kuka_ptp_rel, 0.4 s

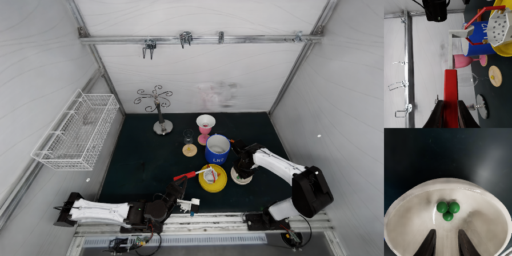R joints 25 85 54 -58 0 91, 221 -203 59, 1 0 -100, -91 -41 -1, 29. L joints -92 31 16 7 -58 87, 133 94 218, 82 -56 -7, -2 10 -99, 18. Camera -131 64 888, 64 -1 -77, -2 -100 0

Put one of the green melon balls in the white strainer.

R: PTP_REL {A1 -0.04, A2 1.44, A3 -2.57, A4 3.96, A5 0.02, A6 -0.04}
R: GRIP(29.0)
L: GRIP(0.0)
